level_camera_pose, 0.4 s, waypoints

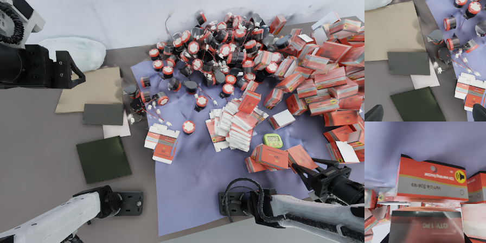R 404 482 64, -27 67 70, -93 2 -37, 53. L -277 244 220, 0 87 50, 100 0 0, 94. Camera 561, 0 91 41, 100 0 0
R601620266473567570407502463053 L431561305500587550600500500094

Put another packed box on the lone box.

R600621267473563573406500465048
